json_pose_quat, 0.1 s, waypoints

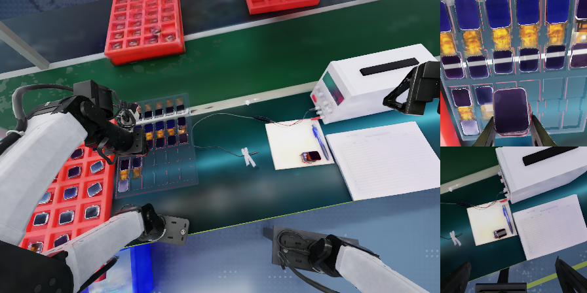R 272 -277 297, 47 -1 -88, -1 -100 1, 92. L 209 309 72, 14 2 -99, 23 -97 1, 36. Camera 57 3 547, 37 12 -92, 15 -99 -7
{"right": {"position": [0.272, -0.277, 0.297], "rotation": [0.005, 0.971, -0.005, 0.240], "gripper": 0.092}, "left": {"position": [0.209, 0.309, 0.072], "rotation": [0.002, -0.991, -0.115, -0.073], "gripper": 0.036}}

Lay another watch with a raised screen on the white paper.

{"right": {"rotation": [0.005, 0.971, -0.005, 0.241]}, "left": {"position": [0.263, 0.211, 0.083], "rotation": [-0.009, -0.995, 0.049, -0.090], "gripper": 0.026}}
